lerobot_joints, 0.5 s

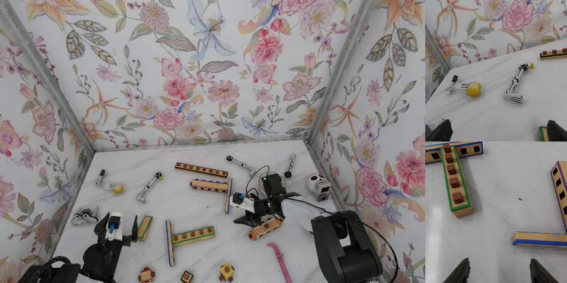R joints 10 98 51 -18 -47 -59, 325 -125 68, 17 76 -62, 98 -19 5, 59. L joints -2 88 0 81 0 14, 319 293 109, 99 -3 -11, -6 -97 -25, 93. Camera -60 -28 866, 70 -3 -72, -6 -100 -2
{"right_j1.pos": 9.7, "right_j2.pos": 97.6, "right_j3.pos": 51.4, "right_j4.pos": -17.7, "right_j5.pos": -46.7, "right_j6.pos": -59.4, "right_grip.pos": 63, "left_j1.pos": -2.2, "left_j2.pos": 87.7, "left_j3.pos": 0.0, "left_j4.pos": 81.1, "left_j5.pos": -0.2, "left_j6.pos": 14.4, "left_grip.pos": 100}

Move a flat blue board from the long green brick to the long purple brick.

{"right_j1.pos": 13.6, "right_j2.pos": 107.9, "right_j3.pos": 55.1, "right_j4.pos": -19.7, "right_j5.pos": -65.0, "right_j6.pos": -71.1, "right_grip.pos": 62, "left_j1.pos": -2.2, "left_j2.pos": 87.7, "left_j3.pos": 0.0, "left_j4.pos": 81.1, "left_j5.pos": -0.2, "left_j6.pos": 14.4, "left_grip.pos": 100}
